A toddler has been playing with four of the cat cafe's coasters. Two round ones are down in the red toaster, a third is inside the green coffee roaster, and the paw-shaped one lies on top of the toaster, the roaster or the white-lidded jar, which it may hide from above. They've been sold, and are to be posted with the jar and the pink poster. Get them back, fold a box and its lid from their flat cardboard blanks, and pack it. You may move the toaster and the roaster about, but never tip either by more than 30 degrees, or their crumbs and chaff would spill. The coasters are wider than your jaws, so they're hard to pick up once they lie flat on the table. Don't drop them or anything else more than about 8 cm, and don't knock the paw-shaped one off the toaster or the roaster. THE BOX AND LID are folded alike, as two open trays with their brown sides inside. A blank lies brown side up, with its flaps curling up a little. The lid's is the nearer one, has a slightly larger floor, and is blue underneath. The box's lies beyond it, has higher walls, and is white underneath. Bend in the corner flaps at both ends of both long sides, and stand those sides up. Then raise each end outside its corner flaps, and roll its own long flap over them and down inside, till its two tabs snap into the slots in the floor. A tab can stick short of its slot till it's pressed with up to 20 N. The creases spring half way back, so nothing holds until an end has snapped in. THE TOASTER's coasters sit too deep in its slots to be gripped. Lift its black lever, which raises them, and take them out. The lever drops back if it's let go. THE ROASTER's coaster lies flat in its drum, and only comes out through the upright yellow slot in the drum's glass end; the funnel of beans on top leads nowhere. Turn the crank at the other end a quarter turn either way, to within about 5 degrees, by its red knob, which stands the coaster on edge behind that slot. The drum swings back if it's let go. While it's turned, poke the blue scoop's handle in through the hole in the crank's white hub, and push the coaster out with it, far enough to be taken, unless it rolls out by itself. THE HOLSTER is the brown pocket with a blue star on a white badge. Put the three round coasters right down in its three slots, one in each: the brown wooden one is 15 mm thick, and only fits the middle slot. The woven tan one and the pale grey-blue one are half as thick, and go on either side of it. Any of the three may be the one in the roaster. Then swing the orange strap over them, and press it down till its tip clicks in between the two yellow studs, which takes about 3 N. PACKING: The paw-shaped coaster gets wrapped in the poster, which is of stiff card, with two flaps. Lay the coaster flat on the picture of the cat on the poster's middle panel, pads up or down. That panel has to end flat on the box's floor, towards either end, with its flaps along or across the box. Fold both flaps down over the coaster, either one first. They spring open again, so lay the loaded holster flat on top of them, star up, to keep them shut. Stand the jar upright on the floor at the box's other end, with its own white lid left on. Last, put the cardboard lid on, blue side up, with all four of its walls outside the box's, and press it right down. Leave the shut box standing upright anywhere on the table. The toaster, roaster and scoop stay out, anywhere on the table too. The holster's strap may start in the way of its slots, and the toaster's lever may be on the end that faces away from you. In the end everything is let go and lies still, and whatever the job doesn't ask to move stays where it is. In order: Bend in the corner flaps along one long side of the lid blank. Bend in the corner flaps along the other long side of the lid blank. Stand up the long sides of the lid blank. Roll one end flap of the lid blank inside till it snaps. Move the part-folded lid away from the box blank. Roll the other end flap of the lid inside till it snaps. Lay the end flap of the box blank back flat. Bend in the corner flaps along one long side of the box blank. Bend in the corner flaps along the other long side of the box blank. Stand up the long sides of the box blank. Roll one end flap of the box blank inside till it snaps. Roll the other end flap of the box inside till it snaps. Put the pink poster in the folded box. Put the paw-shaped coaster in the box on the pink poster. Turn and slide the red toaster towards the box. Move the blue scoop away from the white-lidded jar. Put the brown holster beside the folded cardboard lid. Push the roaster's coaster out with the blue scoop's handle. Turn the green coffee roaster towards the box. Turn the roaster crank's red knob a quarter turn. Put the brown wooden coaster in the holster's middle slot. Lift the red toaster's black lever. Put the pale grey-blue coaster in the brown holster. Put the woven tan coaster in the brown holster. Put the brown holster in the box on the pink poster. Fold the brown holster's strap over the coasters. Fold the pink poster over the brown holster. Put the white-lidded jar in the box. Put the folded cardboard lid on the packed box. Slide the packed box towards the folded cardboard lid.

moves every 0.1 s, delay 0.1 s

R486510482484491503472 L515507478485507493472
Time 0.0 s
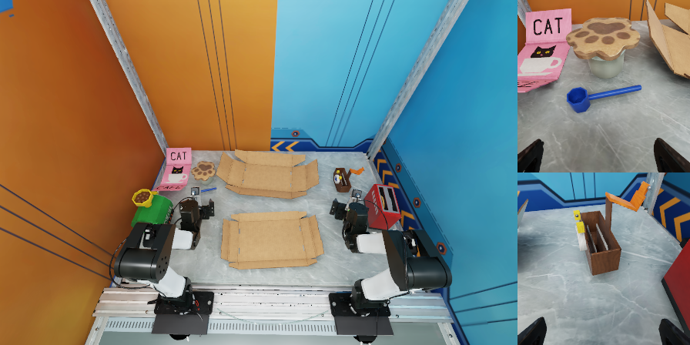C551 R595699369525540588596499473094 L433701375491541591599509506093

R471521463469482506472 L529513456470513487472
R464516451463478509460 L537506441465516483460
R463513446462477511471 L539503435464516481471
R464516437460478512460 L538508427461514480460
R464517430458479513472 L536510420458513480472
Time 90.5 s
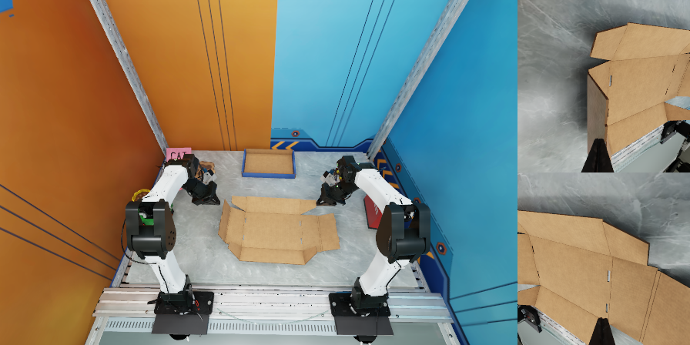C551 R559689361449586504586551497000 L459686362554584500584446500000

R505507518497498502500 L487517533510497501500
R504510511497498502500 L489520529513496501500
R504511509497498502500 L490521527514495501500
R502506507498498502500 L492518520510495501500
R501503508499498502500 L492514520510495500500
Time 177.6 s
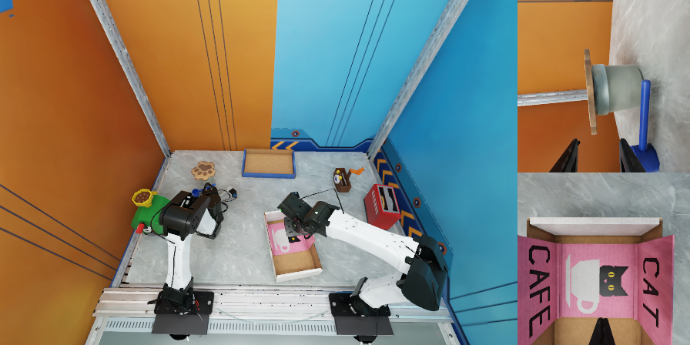C551 R532686335494592539599500514000 L439701394468513594502599487035

R501493502503501500500 L501491500503501498500
R501493502503501500500 L501491499503501498500
R501493502503501500500 L500491499503500498500
R501493502503501500500 L500491499503500498500
R501493502503501500500 L500491500504500498500
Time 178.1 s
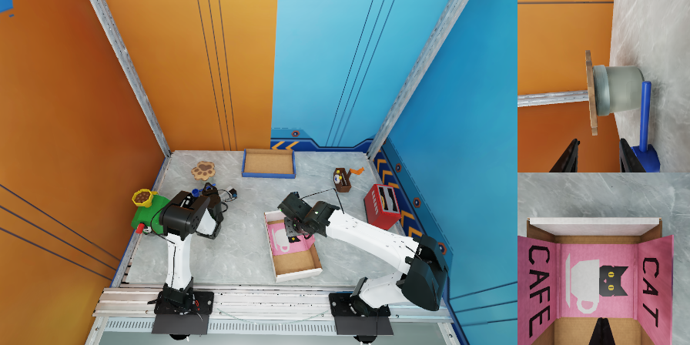C551 R532686335494592539599500514000 L439701394469513594502599487035

R501495501 L500491500504500498500
R500498501 L500491500504500498500
L500491500504500498500
L500491499503500498500
L500492499503500498500
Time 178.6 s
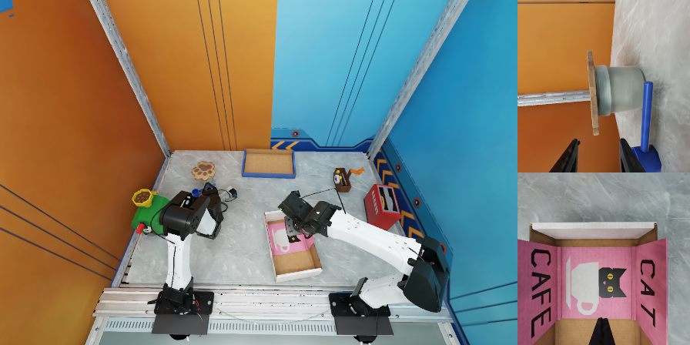C551 R532685335494591541599500513000 L439701395469512594502599488035

L500493499
L500494500
L500495500
L500495500
L500495500
L500495500
L500495500
L500495500
L500496500
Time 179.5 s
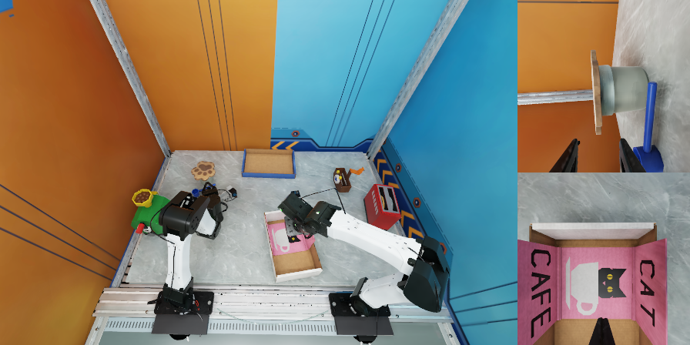C551 R532685335494591541599500513000 L439700394469511594503599489035

hold
hold
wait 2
R519489509496500496520 L496501507
R537478518492499492520 L493501513
R554477528490501492537 L492501519
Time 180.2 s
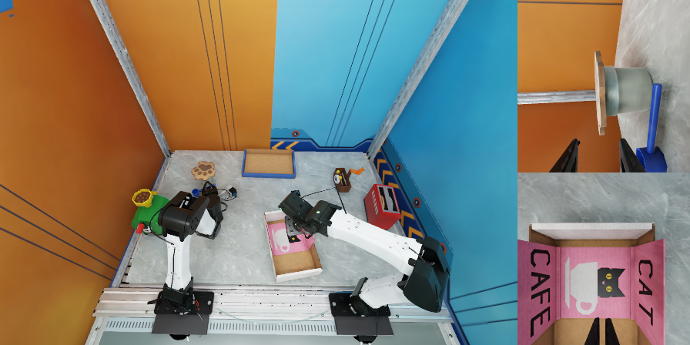C551 R534683337495591541599499512012 L440699395470510595504599490035

R562488529488500492523 L490503523
R565501521485499492534 L490509522497500502500
R563504518484498493523 L492516520495500502500
R562500516486498496533 L493521518493500503500
R562497516487498499522 L493521518493500503500
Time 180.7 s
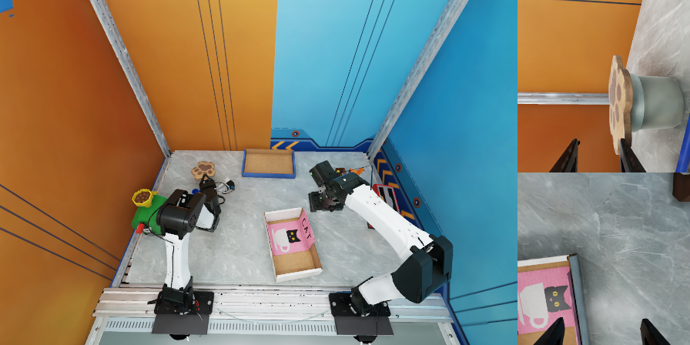C551 R560675351507594532600493501068 L437694402470506595506600496035

R562497513488498501520 L494520514494500503500
R562498512488498502509 L495519509494500503500
R561500508488497503505 L497519505494500503500
R561500506489497504500 L497517504494500503500
R561500504490498506500 L497517504494499503500
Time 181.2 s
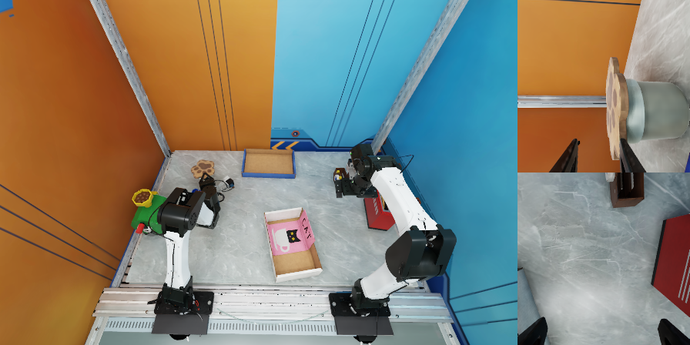C551 R590672359510597523599492492092 L437695405470506595506600495035

R561500502491498507500 L497517504494499503500
R562504503493499507500 L496516504494499503500
R562508503495499508500 L496516504495499503500
R557517501496499507500 L496515504495499503500
R552523501498500507500 L496515504495499502500
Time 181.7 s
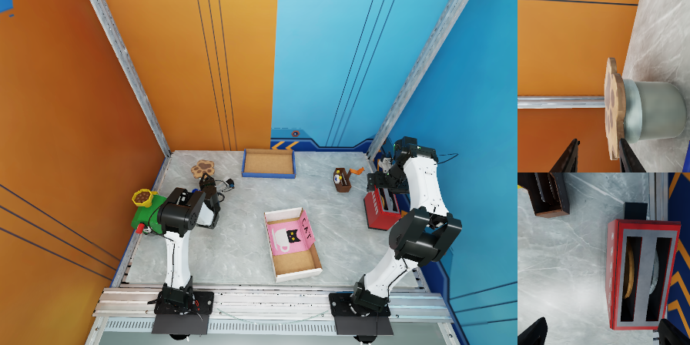C551 R621671362509598517598494483092 L437696405471507595506600494035

R530521496497499506500 L496515504495499503500
R514515495498499505500 L497515504495499503500
R502507498499498504500 L496515504495499503500
R496504500500497504500 L496515504495499502500
R496504500500497504500 L496515504495499502500
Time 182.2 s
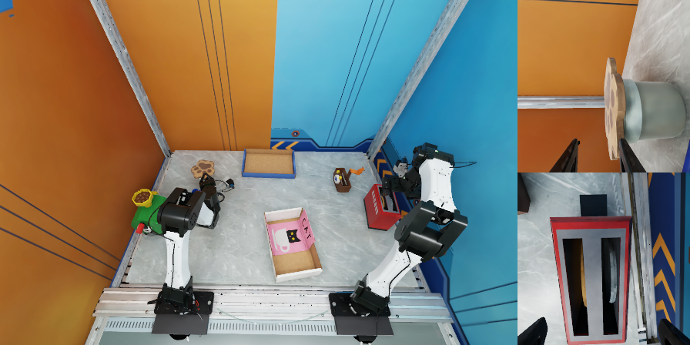C551 R633676360507599513598496479092 L437696405471507595506600494035

R496504500500497504500 L496515504495499503500
R496504500500498504500 L496515504495499503500
R496504500500498504500 L496514504496499502500
R496504500500498504500 L497514504495499502500
R496504500500498504500 L497514504495499503500
R496504500500498504500 L496515504495499502500
R496504500500498504500 L496514504496499502500
R497504499500498504500 L497514504496499502500
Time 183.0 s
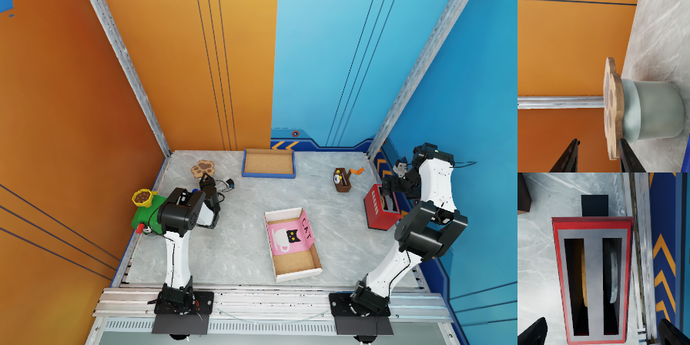C551 R633676360506599513598496480092 L437696405471508595506600494035

R497504499499499503500 L496514504496499502500
R498504499 L496514504496499502500
R499504498 L496514504496499502500
R499504498 L496514504496499502500
R499504498 L496514504496499502500
